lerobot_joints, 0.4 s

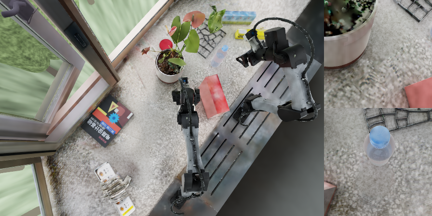R joints -26 67 90 -82 -6 -10, 226 -401 313, 51 -14 -85, -26 -97 0, 92. L joints -48 110 96 -27 7 -7, 350 -107 212, 41 -64 -66, -74 -65 17, 93. Camera 273 191 1168, 11 -15 -98, -78 -63 0
{"right_j1.pos": -26.2, "right_j2.pos": 66.8, "right_j3.pos": 89.8, "right_j4.pos": -81.7, "right_j5.pos": -5.9, "right_j6.pos": -9.6, "right_grip.pos": 99, "left_j1.pos": -47.8, "left_j2.pos": 110.2, "left_j3.pos": 95.9, "left_j4.pos": -27.3, "left_j5.pos": 7.1, "left_j6.pos": -6.8, "left_grip.pos": 100}

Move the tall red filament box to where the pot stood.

{"right_j1.pos": -26.2, "right_j2.pos": 66.8, "right_j3.pos": 89.8, "right_j4.pos": -81.7, "right_j5.pos": -5.9, "right_j6.pos": -9.6, "right_grip.pos": 100, "left_j1.pos": -59.3, "left_j2.pos": 109.0, "left_j3.pos": 106.7, "left_j4.pos": -44.9, "left_j5.pos": -7.8, "left_j6.pos": -17.6, "left_grip.pos": 100}
